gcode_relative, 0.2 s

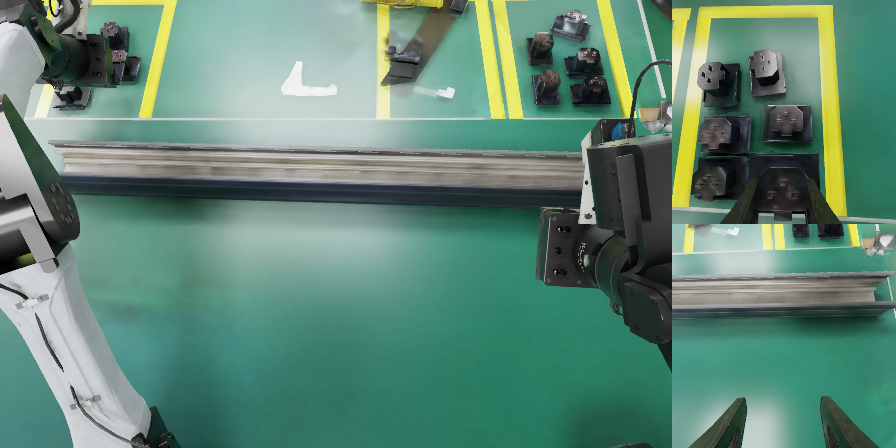R 248 -200 167, 58 -4 -82, -4 -100 1, 55. L 564 421 73, 59 5 -80, 2 -100 -4, 32. Camera -5 1 699, 44 7 -89, 4 -100 -6

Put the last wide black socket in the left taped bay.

T1 G91 G1 X0.0 Y0.0 Z0.0 A0.0 B0.0 C0.0 S54.3
T2 G91 G1 X-1.7 Y0.1 Z-19.5 A-0.6 B1.7 C0.3 S0.0
